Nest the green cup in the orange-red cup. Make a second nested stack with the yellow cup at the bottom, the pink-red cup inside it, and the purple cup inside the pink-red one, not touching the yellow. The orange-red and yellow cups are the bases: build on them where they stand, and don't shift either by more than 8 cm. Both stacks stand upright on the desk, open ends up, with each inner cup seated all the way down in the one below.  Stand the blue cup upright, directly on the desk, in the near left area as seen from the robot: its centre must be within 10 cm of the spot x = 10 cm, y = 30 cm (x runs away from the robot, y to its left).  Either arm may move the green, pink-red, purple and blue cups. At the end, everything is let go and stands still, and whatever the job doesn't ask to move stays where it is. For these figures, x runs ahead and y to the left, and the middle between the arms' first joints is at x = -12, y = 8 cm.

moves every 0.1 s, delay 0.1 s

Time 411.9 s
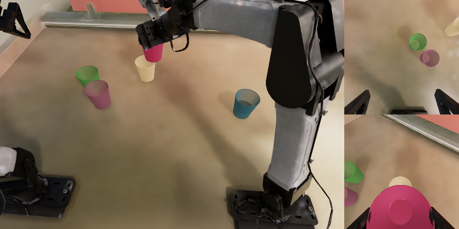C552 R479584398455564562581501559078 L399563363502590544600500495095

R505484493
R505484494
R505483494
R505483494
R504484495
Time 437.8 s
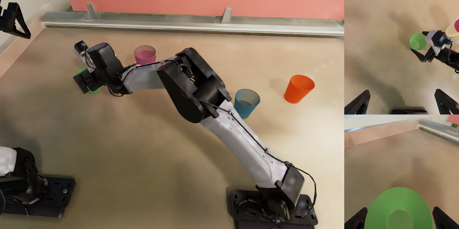C552 R418618394427539556561500579092 L399563363502590544600500495095

R500501500499500499478
R500501500500500499486
R500501500500500500492
R500501500500500500492
R500501500500500500492
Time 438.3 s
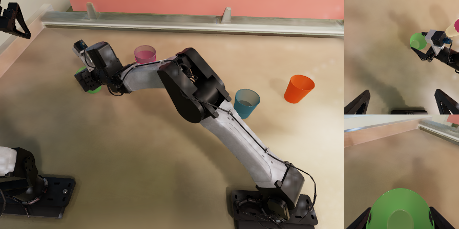C552 R418617394427540556561500579078 L399563363502590544600500495095

R500490500
R500479500
R500461500
R501443499
R501426499
R502412499502500503490
R502420499503500504490
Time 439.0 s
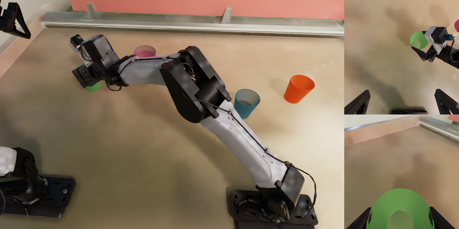C552 R418612394429545555561500579078 L399563363502590544600500495095

R503416498503500505490
R505418496502500504490
R505435496502500503490
R505452496502500503490
R506475495
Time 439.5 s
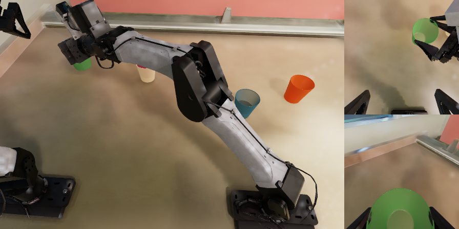C552 R417589395427540556561500579078 L399563363502590544600500495095

R506482496
R505478496
R504476497
R503475498502500503490
R502477498502500503490
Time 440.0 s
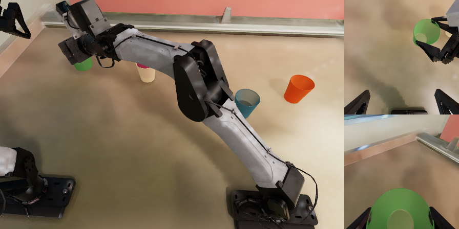C552 R418589395428542555561500579078 L399563363502590544600500495095

R502483499
R501491499
hold
R499504500
R499506500
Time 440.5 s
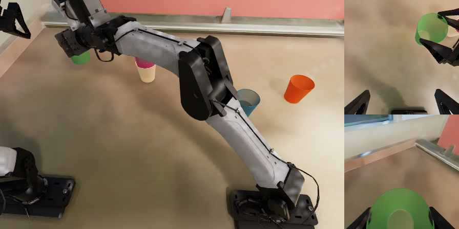C552 R418583394427539556561500579078 L399563363502590544600500495095

R499506501
R499506500
R499506500
R499506500
R499505501
R499503501
R499503501
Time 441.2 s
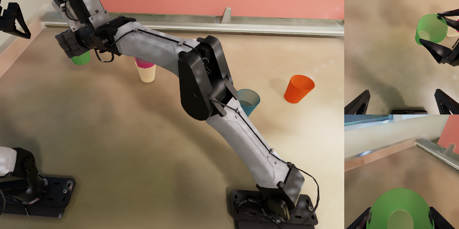C552 R418583394427540556561500579078 L399563363502590544600500495095

R502502503
R511498511500502500490
R526492522500505500490
R545482535500509500490
R568465549501513501490
R590447559503517503490
R607439559504519504490
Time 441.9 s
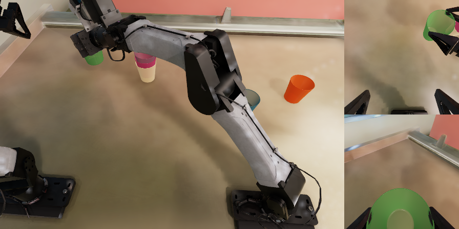C552 R431586402434545560567500574078 L399563363502590544600500495095

R619441552503521503490
R627448543503522503490
R635456532503523502490
R642464520502524501490
R597473510502516501490
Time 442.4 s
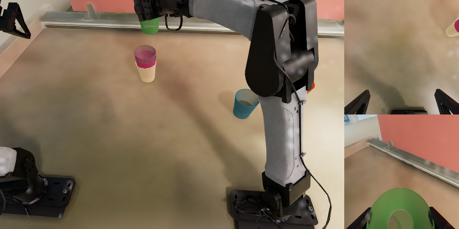C552 R488568419457543579588500547078 L399563363502590544600500495095

R598474501503517502490
R606481489502519501490
R629491473500523500490
R600485481502519501490
R595484473504519501490
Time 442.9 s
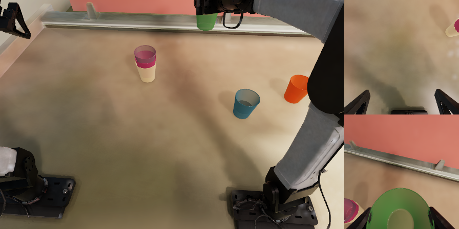C552 R529563414479543588597500523078 L399563363502590544600500495095

R589494462503519501490
R603512445499523500490
R609513438500526500490
R593512435502525500490
R576518435502522500490
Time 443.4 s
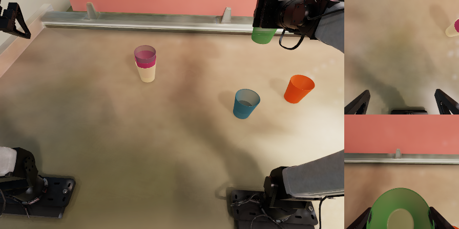C552 R572565389509541591599500489078 L399563363502590544600500495095

R564524439501521500490
R554525444501519500490
R544524450501517500490
R534521457501515500490
R526518466501512499490
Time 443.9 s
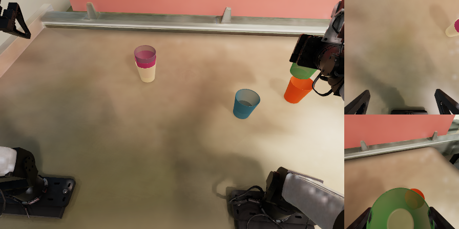C552 R591575366532541585594500465078 L399563363502590544600500495095

R519514475501509500490
R514509484501507500490
R509504492501504500490
R506500498
R505499499
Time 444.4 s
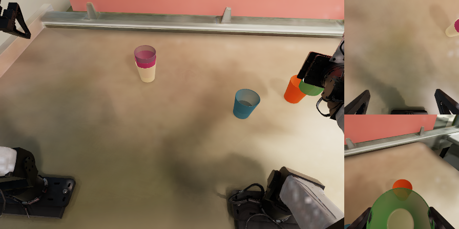C552 R596580357539541582590500457078 L399563363502590544600500495095

R505499499
R504500499
R504500499
R503500499
R502501500
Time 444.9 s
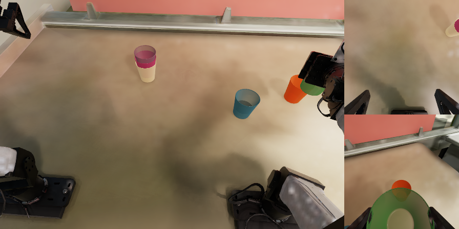C552 R597580357540540582590501456078 L399563363502590544600500495095

hold
hold
hold
hold
R503502506
R506503512
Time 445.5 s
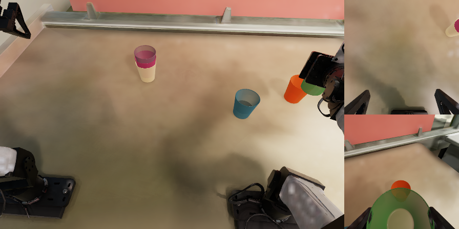C552 R597580357541540582589501455078 L399563363502590544600500495095

R508504517
R508500519
R508496520
R509491521504499498490
R509489522505499497490
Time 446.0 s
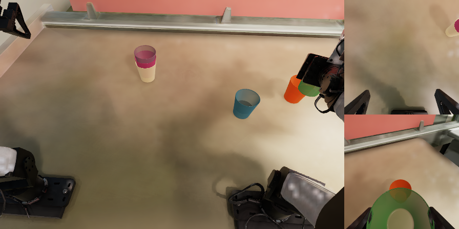C552 R600586363540545580589501455078 L399563363502590544600500495095

R509487523505499497490
R509484524506499497490
R510483525505499497490
R510484525505499497490
R509486525505499497490
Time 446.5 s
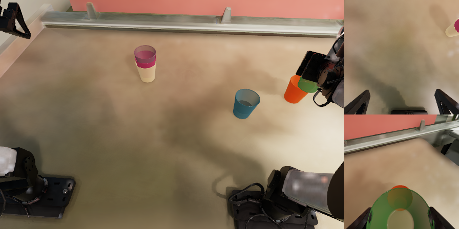C552 R604589370540545580589501455078 L399563363502590544600500495095

R509487525505499497490
R509488524504499498490
R509488525504499498490
R509487525505499497490
R509495525504499497490
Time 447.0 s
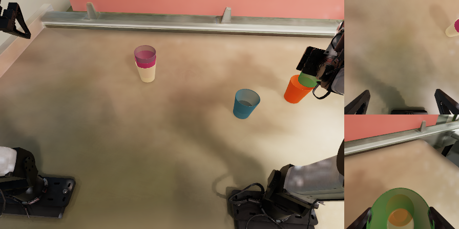C552 R608590378540544580589501455078 L399563363502590544600500495095

R509501524504499498490
R506510519504499498490
R504515513504499498490
R501514508504499497490
R499517504503499498490
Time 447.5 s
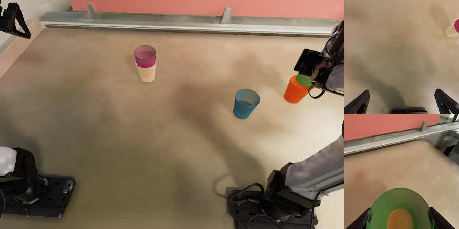C552 R611598383541543581589501455078 L399563363502590544600500495095

R499515504503499498490
R499513504503499498490
R499517504
R499522503
R499522503
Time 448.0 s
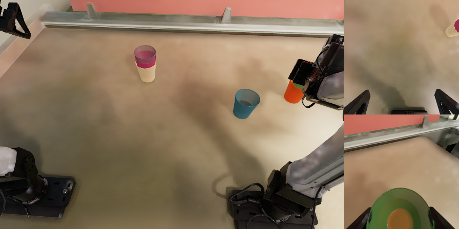C552 R611605383541542581589501455078 L399563363502590544600500495095

R499519503
R499509504502499498490
R499505504503499498490
R499502503
R499503502
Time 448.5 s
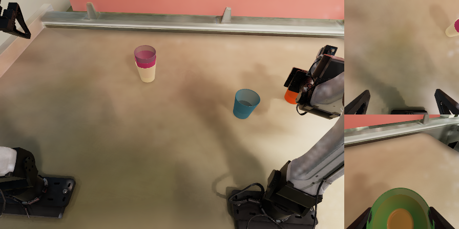C552 R611612383541540582589501455078 L399563363502590544600500495095

R498503502
R498503502
R498503501
R498504501
R498503501499499500517
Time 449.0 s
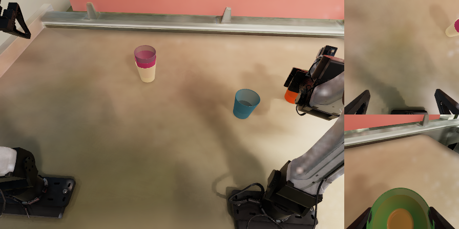C552 R611612383541539582589501455078 L399563363502590544600500495095

R498503501499499500517
R498502500499499500513
R499502500
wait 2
R499489500
R499477500
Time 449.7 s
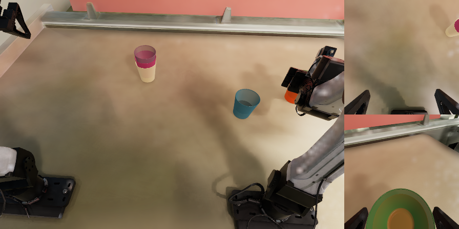C552 R611613383541540582589501455092 L399563363502590544600500495095

R500457500
R502435502
R502426503
R500431500
R498462496495500502500
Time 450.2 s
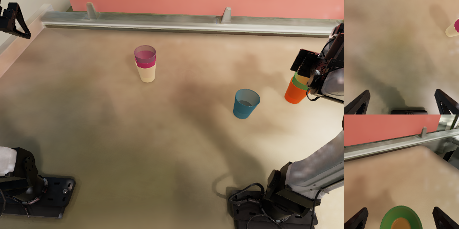C552 R611593385542535584589501455092 L399563363502590544600500495095

R497488494493500503500
R497505493493500503500
R498505494495500502500
R499498497
R499495498
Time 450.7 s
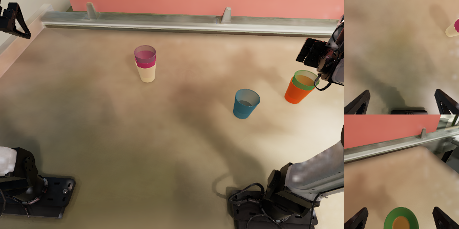C552 R611588383540541582589501455092 L399563363502590544600500495095

R500492499
R501490500
R501489501
R500491501
R500495501
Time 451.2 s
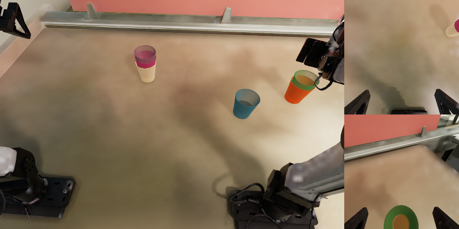C552 R611587383540541582590501455092 L399563363502590544600500495095

hold
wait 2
R496501500499499500500
R485506500496497502500
R468513497491493504500
R449520492486488505500
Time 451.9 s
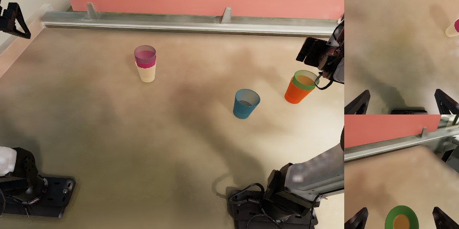C552 R607588383538543582591501458092 L399563363502590544600500495095

R435527484481485507500
R428533473476483507500
R425539461471482507500
R428541450468482505500
R435540441468482504500
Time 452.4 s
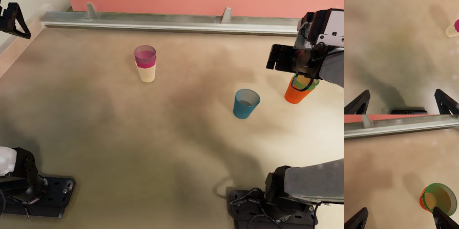C552 R581593379516561578598501479092 L399563363502590544600500495095

R445536437469484502500
R457531438471486500500
R469528445475489499500
R483522458480493499500
R493516472487497499500
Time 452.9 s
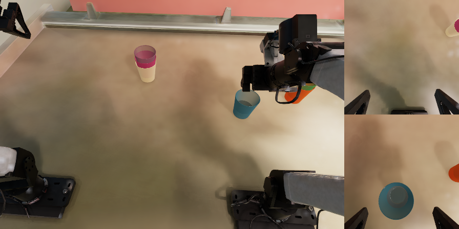C552 R559602360498582557600501502092 L399563363502590544600500495095

R498511483491499499500
R499508489494500499500
R499506492495500499500
R500505494496500499500
R500505494497500499500
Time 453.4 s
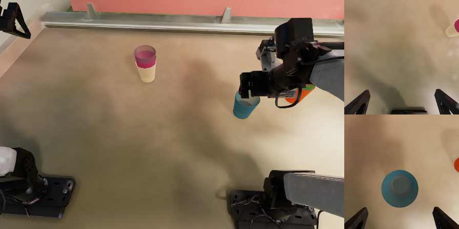C552 R559603357498585553600501503092 L399563363502590544600500495095

R501505495
R501504497
R501504497
R500503498
R500503499
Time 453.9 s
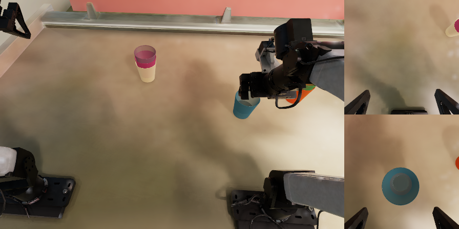C552 R558604356497586551600501504092 L399563363502590544600500495095

R500503499
R501503499
R501502499
R501502499
R501502499
R501502499
R500502499
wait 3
